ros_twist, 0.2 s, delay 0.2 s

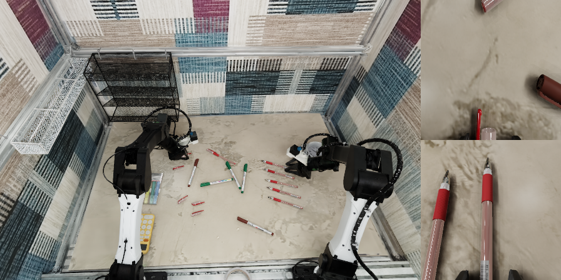R 420 -291 13, 29 72 -63, 92 -38 -1, 30. L 504 164 15, 11 -49 -86, -97 -25 2, 31. Camera -113 56 880, 63 -1 -78, -3 -100 -1

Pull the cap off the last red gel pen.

right_twist: {linear: {x: 0.023, y: 0.081, z: 0.138}, angular: {x: -0.01, y: -0.02, z: -0.11}}
right_gripper: {position: 0.031}
left_twist: {linear: {x: 0.002, y: -0.001, z: 0.132}, angular: {x: 0.00, y: -0.02, z: 0.03}}
left_gripper: {position: 0.031}
